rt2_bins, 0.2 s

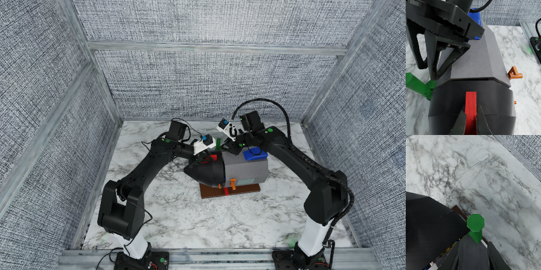R 417 -25 203, 36 56 -75, 82 -57 -3, 33. L 342 42 216, 7 -87 -49, -100 -8 0, 11. Camera -92 98 900, 63 -3 -78, -1 -100 3

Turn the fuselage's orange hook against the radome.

0 128 128 129 128 127 129 165 128 128 128 128 128 128 255
